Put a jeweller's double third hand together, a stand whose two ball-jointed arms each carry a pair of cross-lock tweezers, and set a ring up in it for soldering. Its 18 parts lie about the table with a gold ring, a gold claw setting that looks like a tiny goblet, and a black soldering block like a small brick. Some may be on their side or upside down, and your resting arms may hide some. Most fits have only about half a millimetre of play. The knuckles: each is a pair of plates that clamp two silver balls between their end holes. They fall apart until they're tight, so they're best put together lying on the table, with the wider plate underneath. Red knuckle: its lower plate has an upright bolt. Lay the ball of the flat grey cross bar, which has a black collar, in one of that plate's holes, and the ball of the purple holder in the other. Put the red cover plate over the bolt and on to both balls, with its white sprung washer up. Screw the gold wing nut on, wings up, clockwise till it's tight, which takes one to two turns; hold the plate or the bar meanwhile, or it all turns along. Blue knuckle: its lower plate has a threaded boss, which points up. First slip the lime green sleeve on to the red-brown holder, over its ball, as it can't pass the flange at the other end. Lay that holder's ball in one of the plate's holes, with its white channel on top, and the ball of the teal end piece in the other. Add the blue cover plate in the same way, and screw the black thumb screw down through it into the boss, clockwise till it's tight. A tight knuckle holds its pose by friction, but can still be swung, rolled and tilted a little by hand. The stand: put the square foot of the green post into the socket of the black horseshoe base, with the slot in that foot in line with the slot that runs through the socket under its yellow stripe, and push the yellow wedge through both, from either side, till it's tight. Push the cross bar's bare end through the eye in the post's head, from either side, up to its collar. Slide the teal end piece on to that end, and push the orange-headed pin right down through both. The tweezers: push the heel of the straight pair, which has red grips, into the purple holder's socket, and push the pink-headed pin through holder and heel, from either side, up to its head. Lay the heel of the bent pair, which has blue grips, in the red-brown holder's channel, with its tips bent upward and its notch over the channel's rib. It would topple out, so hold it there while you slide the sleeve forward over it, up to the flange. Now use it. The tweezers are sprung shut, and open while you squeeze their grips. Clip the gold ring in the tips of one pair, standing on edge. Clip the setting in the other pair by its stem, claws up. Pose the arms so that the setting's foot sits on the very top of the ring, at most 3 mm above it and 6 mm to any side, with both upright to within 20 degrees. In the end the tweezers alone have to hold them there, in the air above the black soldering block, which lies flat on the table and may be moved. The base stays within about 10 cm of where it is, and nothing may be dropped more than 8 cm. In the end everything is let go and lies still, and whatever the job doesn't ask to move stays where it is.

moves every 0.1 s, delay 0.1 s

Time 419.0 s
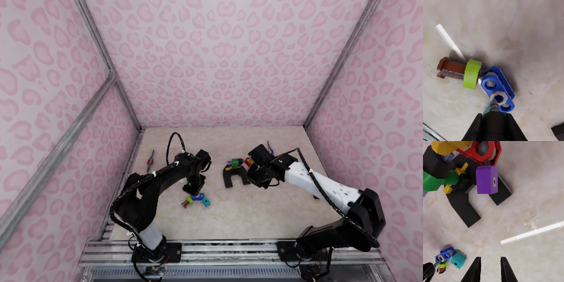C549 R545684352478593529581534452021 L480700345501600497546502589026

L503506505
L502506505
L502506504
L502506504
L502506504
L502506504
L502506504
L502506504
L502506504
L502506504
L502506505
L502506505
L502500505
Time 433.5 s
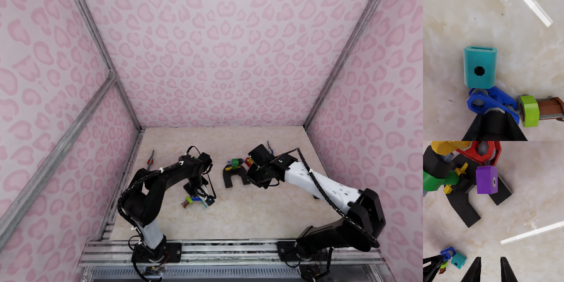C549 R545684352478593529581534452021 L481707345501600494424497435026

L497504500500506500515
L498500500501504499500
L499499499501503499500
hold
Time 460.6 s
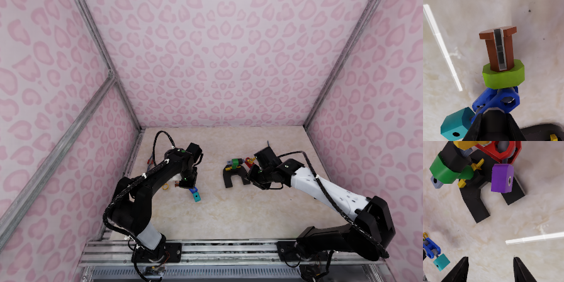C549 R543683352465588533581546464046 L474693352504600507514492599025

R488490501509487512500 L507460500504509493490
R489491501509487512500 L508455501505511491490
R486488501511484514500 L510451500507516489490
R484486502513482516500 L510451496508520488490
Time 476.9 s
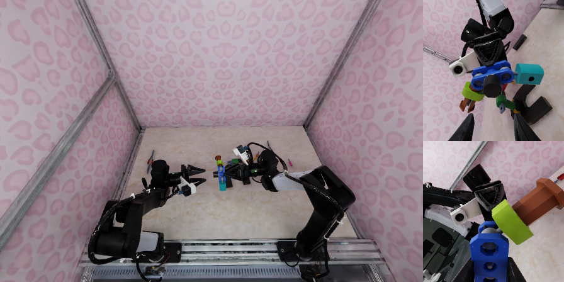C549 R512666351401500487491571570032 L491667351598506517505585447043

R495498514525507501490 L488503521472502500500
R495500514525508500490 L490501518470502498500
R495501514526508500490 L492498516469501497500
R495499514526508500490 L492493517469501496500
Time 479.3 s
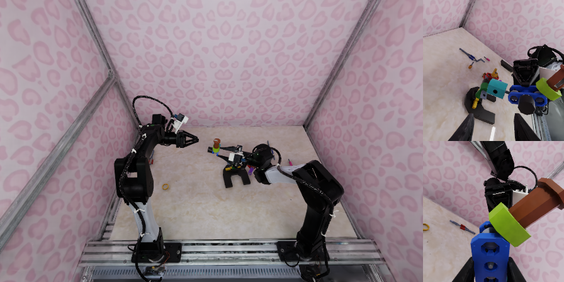C549 R506656373403488521523430568032 L483653391597521511521440423043

R496500517526509502490 L509501510469498497500
R497500518526509502490 L510502509469498497500
R498502514519507502490 L511503509469498497500
R500504510511506502490 L512504508469497497500
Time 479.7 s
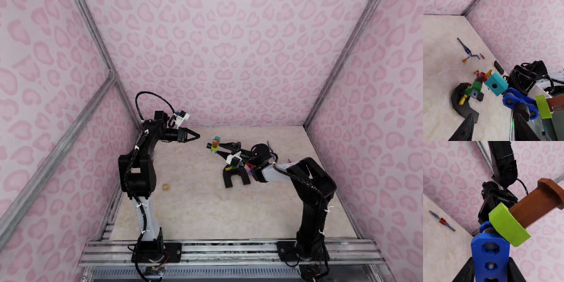C549 R505654377404482522527415546032 L484653394597522508523420444043

R501505507505505501490 L513505508470497498500
R501507507501504501490 L514505507470497498500
R501508508499504501490 L516505507471498498500
R501508508499504501490 L517506505471498498500
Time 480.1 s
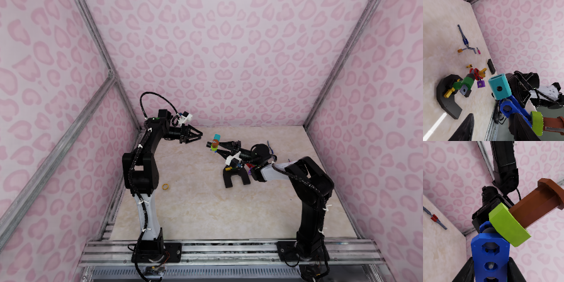C549 R505654377405479522528412539032 L488654395597523505524408470043

R500508507498503501490 L513506504478499499500
R500507505 L512506502483499499500
R500503502 L511505501487500499500
L512505500489500498500
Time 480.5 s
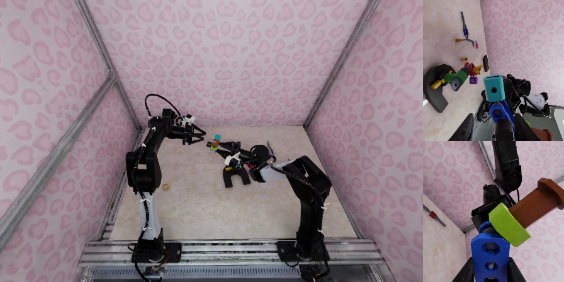C549 R505656379405479525529412538032 L491655396597525502525404491043

L512505499490500498500
L512505499490500498500
L511502498492500498500
L509498499496501498500
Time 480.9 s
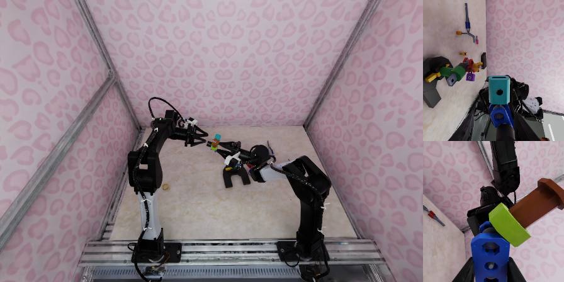C549 R505655379406479525530412538032 L494657395597525500525403504043

L507497499
L505494500
L504494500503501498500
L504494500503502498500
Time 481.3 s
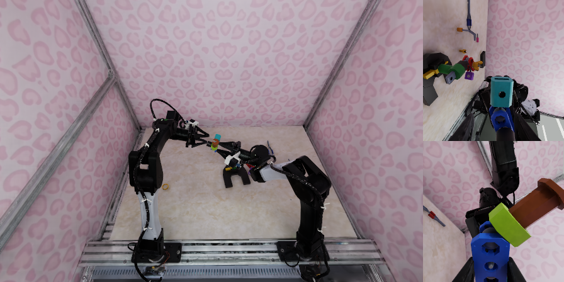C549 R505655379406479525530413539032 L495658395597525500525404509043

L504494500504502498500
L504494499503502499500
L503494500503501499500
L502494500503501499500
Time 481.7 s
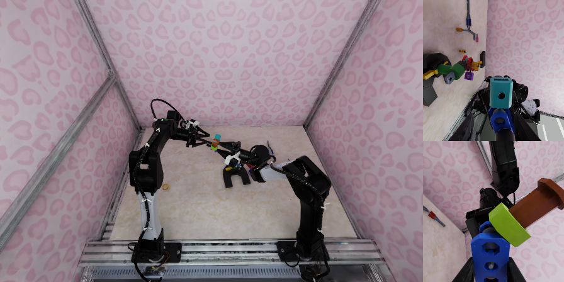C549 R505655379406479525530413539032 L495658395597525499525403508043

L500496500
L500496500
L500497500
L500498500
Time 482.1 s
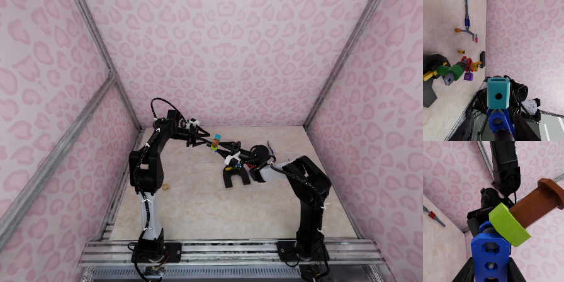C549 R505655379406479525530413539032 L496657395597525499525403507043

hold
hold
L509500501
L516502502501501500500
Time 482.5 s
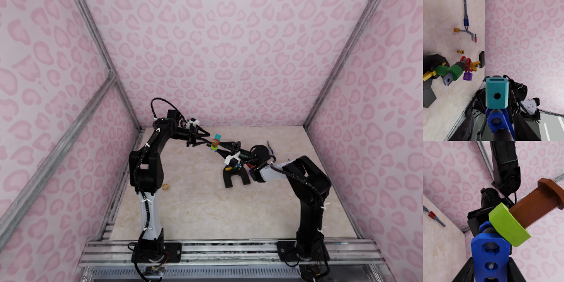C549 R505655379406479525530413539032 L496657395597524499524403506043

L519503502
L518505501
L514506501498499502500
L510505502498498502500
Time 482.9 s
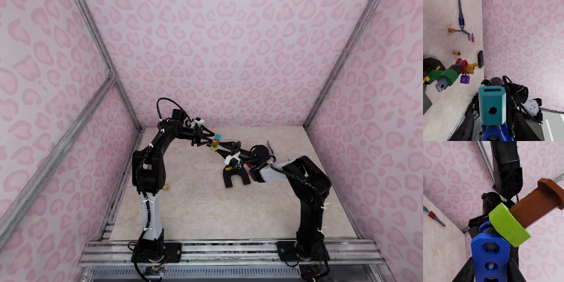C549 R505655379406479525530413539032 L502657395597523497523403503043

L509504502499498502500
L508505502499497503500
L508506502499497503500
L506505502499497503500
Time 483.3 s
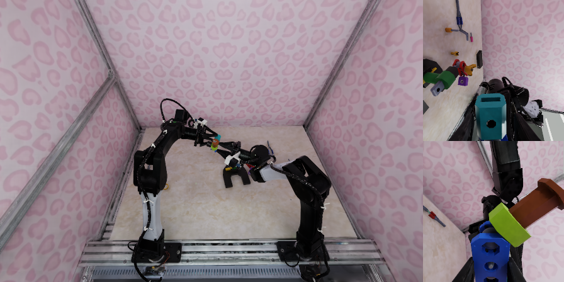C549 R505656379405479525530413539032 L505657395597522496523403503043

L504505502499497503500
L503505502499497503500
L502505501498497503500
L501505501498497503500
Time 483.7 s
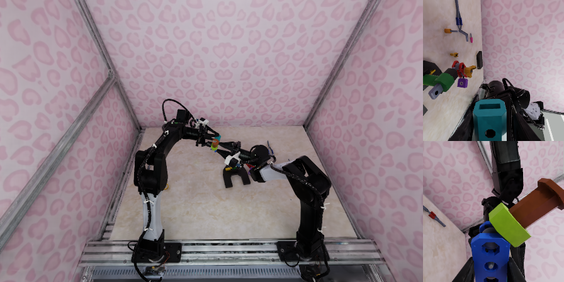C549 R505656379405479525530413539032 L507658395597523496523403503043

L500505500498497503500
L499505500498497503500
L499505500499497503500
L499504500499497503500
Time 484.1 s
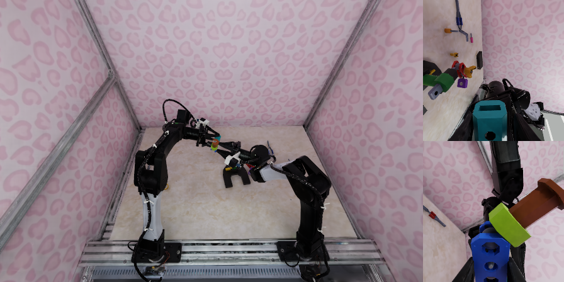C549 R505656379405479525530413539032 L507658395597523497523403503043

L499503501499498502500
L500502501
L500502501
hold
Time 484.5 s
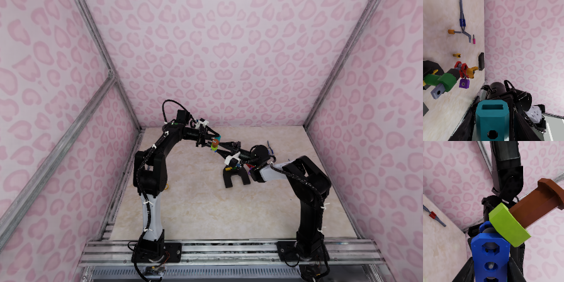C549 R505656379405479525530413539032 L507659395597525498525403504043

L500501500500500500460
L500501500500500500460
L501500499500501500471
L500500499500501500471
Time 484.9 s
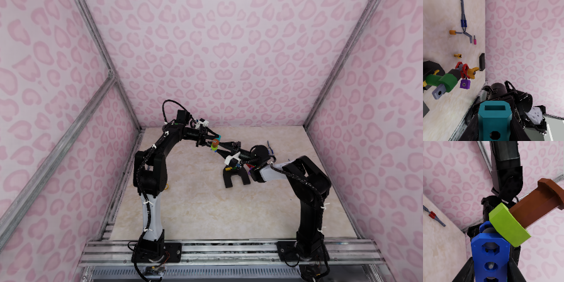C549 R505656379406479525530413539032 L507659395597525499525403505030

L500500499500501500471
hold
hold
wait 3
R501500502495499501490
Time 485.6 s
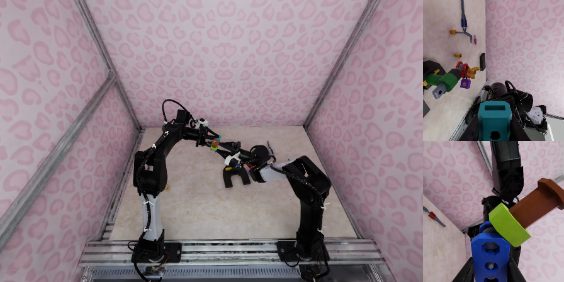C549 R505655379405478525530413539032 L507659395597526499526404504030

R502499503489498502490
R502499503484497503490
R503498504481496504490
R503497505478496505490 L502499502
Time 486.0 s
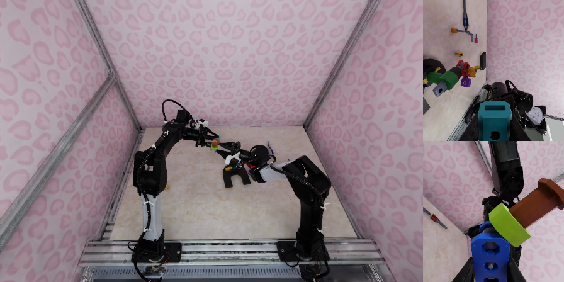C549 R505655379405478524530415543032 L506659395596527498527404507030

R503497506476495505490 L502499503503501498490
R502496506474495506490 L502498503504501498490
R502496506474494506490 L502497503505501498490
R502495506473494506490 L501496503505500498490
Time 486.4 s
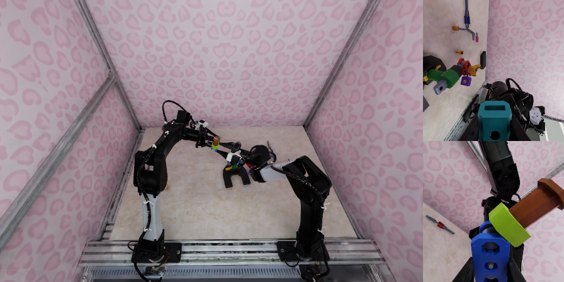C549 R505655379405478524532423556032 L506660394596527498527404509030

R502495506473494506490 L501496503505500498490
R502496506473494506490 L500498502503500499490
R501497506472494506490
R501497506472493506490
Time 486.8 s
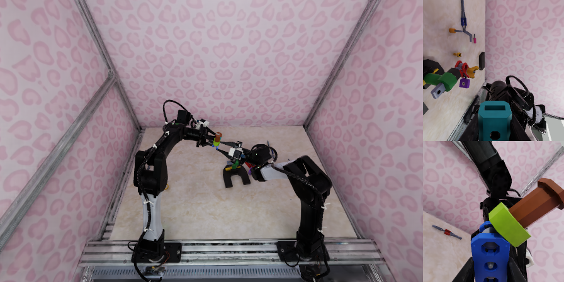C549 R506654380406477524533436569032 L507659395597525498525403506030

R501497506472493506490
R500498505478494504490
R500499504483496503490
R500500504487497502490
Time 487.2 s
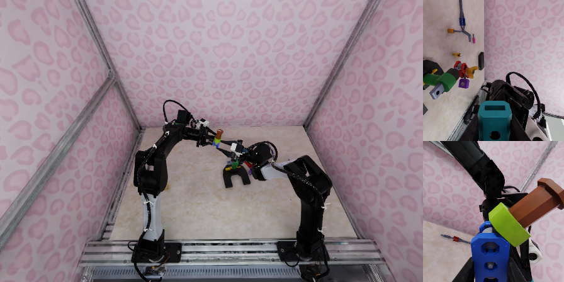C549 R507653381406477525533450580032 L507659395597525498525403505030

R500500503490498501490
R500500503491498501490
R500500503492498501490
R499500503493498501490
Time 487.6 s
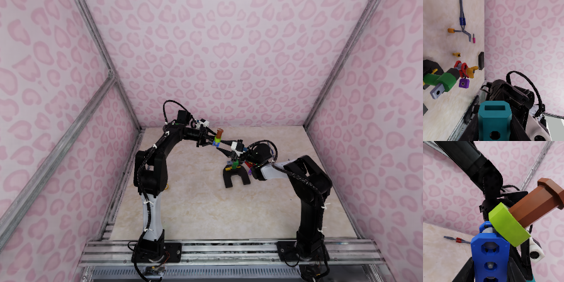C549 R507653381406477525533454582032 L507659395597525498525403505030

R499500502495499500490
R499500502
hold
hold
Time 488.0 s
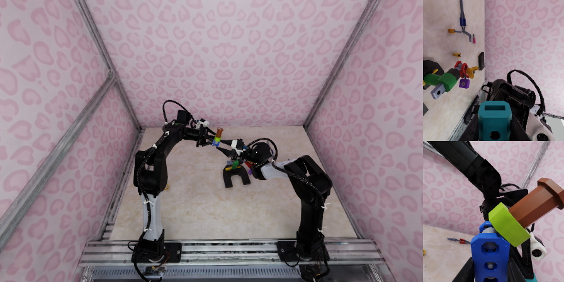C549 R506653382406478524532458585032 L507659395597525498525403505030

hold
hold
hold
R501500500501501500514
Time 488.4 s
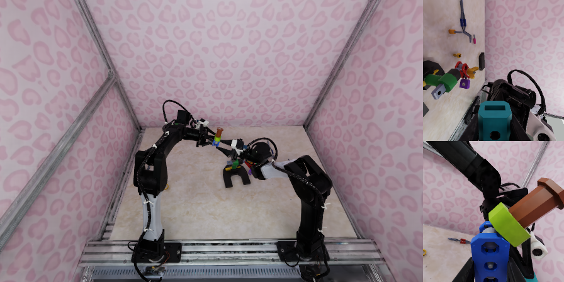C549 R506653382405478524532459586032 L507659395597525498525403505030

R500500500501501500510
R510502498501501500509
R518502496503501500500 L500498498497500499490
R523504494504501500500 L500497497496500499490
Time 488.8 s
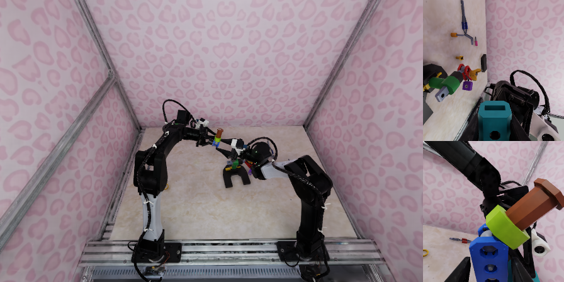C549 R507654382405479525531462587042 L507660396597526499526403501030

R519504494504500500500 L501497497496500499490
R515505492505499500500 L500498497496500499490
R512504490505499500500 L500498497496500499490
R513504490505499500500 L500497497497500499490
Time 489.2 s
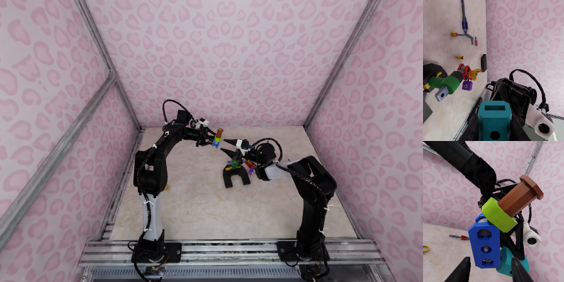C549 R512655382406479526532462587042 L507660396597526499526404502030

R513503491505499500500 L501497497
R513502493506499500500 L500498498
R512503492505499500500 L501498499
R512503492505499500500
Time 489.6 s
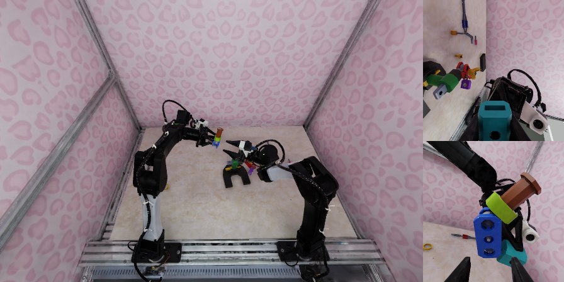C549 R515655381406479526532462587042 L507659395597526499526404505030

R510503492505499500500
R507502493505499500500
R505502493505499500500
R503502493505499500500
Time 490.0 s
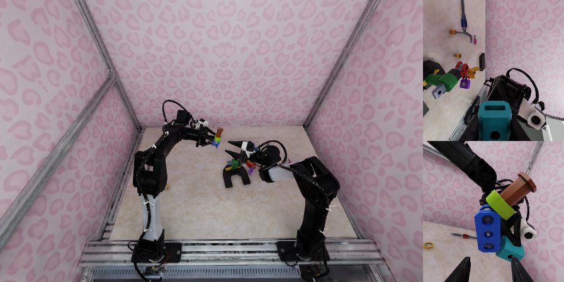C549 R517655380406479525532462587042 L507659395597526499526403505030

R503503494504500499500
R503504495504500499500
R503503496504500499500
R502501498504500500500
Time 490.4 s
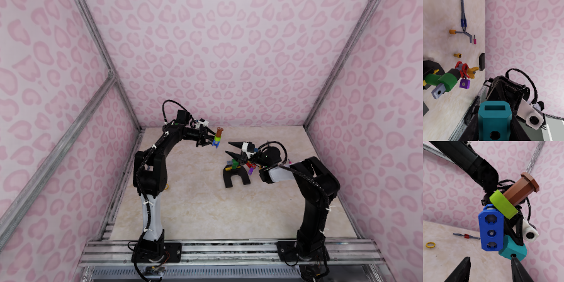C549 R517656379406478525531462587042 L507659395597525499525403505030

R501500499503500500500
hold
R500503500
R500504501
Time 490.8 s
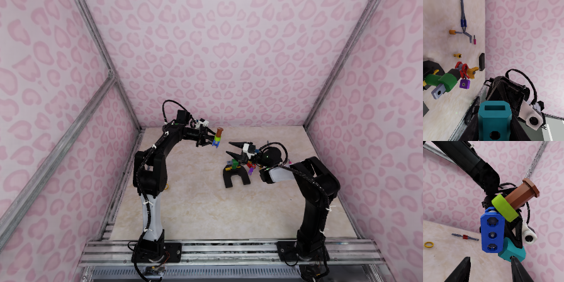C549 R518655378406477524531458585042 L507659395597525499525403505030

R500504501
R500503501
R500503501
R499503501
R500502501
R502497498497506495500 L491505501505502505490
R505492495495512491500 L484510501510503511490
R508490493494517487500 L486516499515505515490
